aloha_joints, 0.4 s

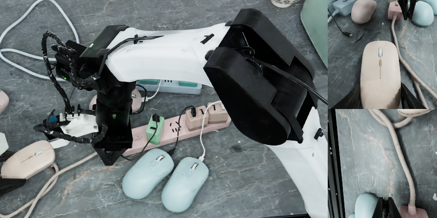R joints 55 127 96 -62 -23 -38, 179 67 41, -35 18 -92, 94 8 -35, 7. L joints 30 88 21 -37 54 105, 175 248 30, 29 -77 -57, -93 -37 2, 60. Camera -119 -12 724, 50 -4 -87, -9 -100 0
[0.526, 1.533, 0.373, -0.646, 0.939, 1.829, 0.66, 0.953, 2.218, 1.671, -1.081, -0.405, -0.664, 0.08]

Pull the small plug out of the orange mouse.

[0.532, 1.458, 0.445, -0.552, 0.769, 1.539, 0.22, 0.982, 2.275, 1.732, -1.112, -0.351, -0.619, 0.00]
